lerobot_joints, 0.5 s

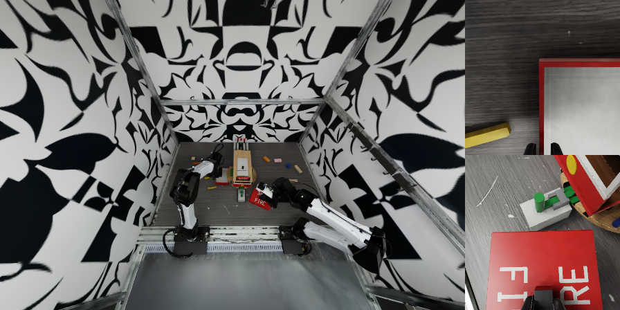R joints 42 52 39 -39 -15 -18, 165 -104 151, 27 57 -77, 90 -43 0, 12. L joints -18 108 70 -36 -4 -16, 376 189 41, 26 -2 -97, -5 -100 1, 10. Camera -116 79 904, 62 -1 -78, -1 -100 1
{"right_j1.pos": 41.5, "right_j2.pos": 52.4, "right_j3.pos": 38.9, "right_j4.pos": -39.4, "right_j5.pos": -14.8, "right_j6.pos": -18.0, "right_grip.pos": 13, "left_j1.pos": -18.3, "left_j2.pos": 108.3, "left_j3.pos": 70.2, "left_j4.pos": -36.0, "left_j5.pos": -4.2, "left_j6.pos": -15.9, "left_grip.pos": 11}

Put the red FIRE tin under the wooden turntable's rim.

{"right_j1.pos": 41.5, "right_j2.pos": 52.4, "right_j3.pos": 38.9, "right_j4.pos": -39.4, "right_j5.pos": -14.8, "right_j6.pos": -18.0, "right_grip.pos": 0, "left_j1.pos": -18.4, "left_j2.pos": 108.7, "left_j3.pos": 71.2, "left_j4.pos": -37.1, "left_j5.pos": -4.2, "left_j6.pos": -16.6, "left_grip.pos": 31}
